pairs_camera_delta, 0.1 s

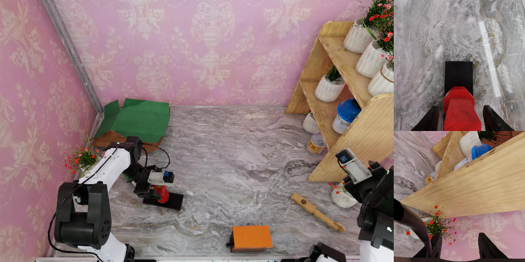R 473 107 662, 38 -39 84, 60 -59 -54, 46. L -134 217 852, 52 61 59, -17 75 -64, 55. Camera 891, 0 -62 -78

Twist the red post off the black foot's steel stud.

R: grip=-1 | L: position x=+2 y=-3 z=-2 rotation rx=+1.2 ry=-0.1 rz=-0.1 grip=-1
